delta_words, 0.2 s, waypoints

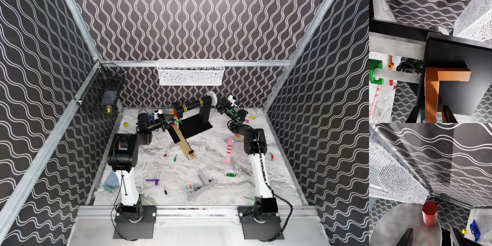R 219 717 771, -74 -35 58, -17 93 34, 41. L -67 695 602, 89 0 46, -9 -98 17, 25. Camera 900, 0 78 63, 100 0 0

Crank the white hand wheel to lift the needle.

R up 3 away 1 tipaway 0 close 1 L tipaway 0 open 1
